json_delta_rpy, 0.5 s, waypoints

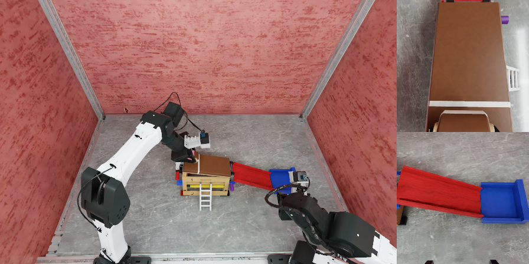R 173 -246 224, 78 1 -63, 1 -100 1, 43. L 334 58 211, 0 -55 -83, -100 0 -1, 37. Camera -101 51 885, 63 -2 -77, -1 -100 1

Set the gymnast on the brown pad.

{"right": {"position": {"x": -0.2, "y": 0.2, "z": 0.0}, "rotation": {"roll": -0.1, "pitch": 0.0, "yaw": 0.0}, "grip": 0.46}, "left": {"position": {"x": -3.9, "y": 0.5, "z": 0.7}, "rotation": {"roll": -0.4, "pitch": 0.5, "yaw": 0.2}, "grip": 0.00}}
